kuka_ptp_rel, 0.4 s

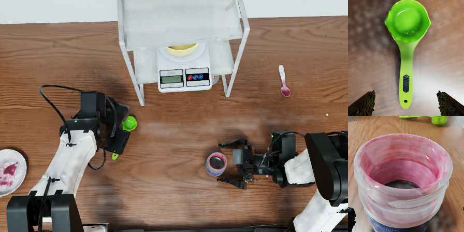R joints 5 110 17 34 -68 -64, 218 -77 34, 14 94 -32, 99 -11 11, 89. L joints 0 87 48 -38 6 24, 289 234 71, 24 -10 -97, -39 -92 0, 53. Camera 33 40 911, 36 3 -93, -1 -100 -3

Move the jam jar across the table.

R: PTP_REL {A1 4.68, A2 3.15, A3 -0.89, A4 11.91, A5 2.83, A6 8.61}
L: GRIP(52.4)
